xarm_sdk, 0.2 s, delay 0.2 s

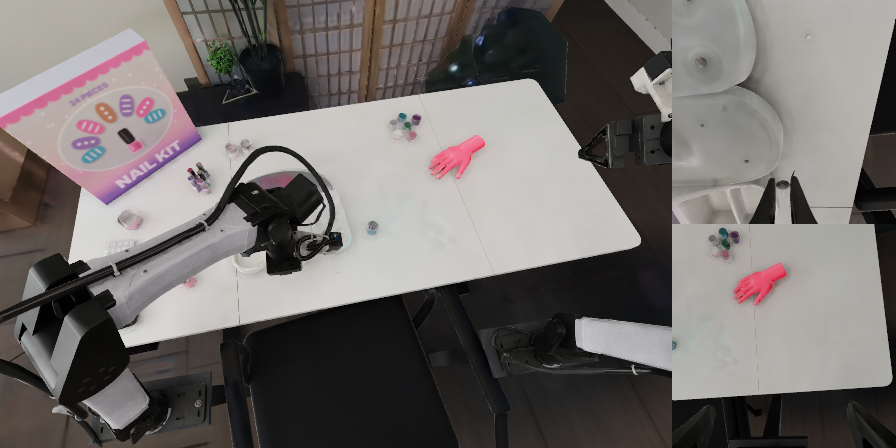R 269 -445 326, 49 0 -87, -2 -100 -1, 92. L 248 105 82, 3 -6 -100, -100 0 -3, 9. Camera 14 39 724, 43 -6 -90, -14 -99 0
right.set_servo_cartesian([269.1, -445.0, 326.0, -179.2, -29.3, -1.5])
right.set_gripper_position(850)
left.set_servo_cartesian([247.6, 105.1, 82.4, -178.3, -3.6, -89.9])
left.set_gripper_position(84)

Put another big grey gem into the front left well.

right.set_servo_cartesian([269.1, -444.9, 326.2, -179.2, -29.3, -1.6])
left.set_servo_cartesian([296.1, 41.5, 70.6, -180.4, -8.3, -89.7])
left.set_gripper_position(54)
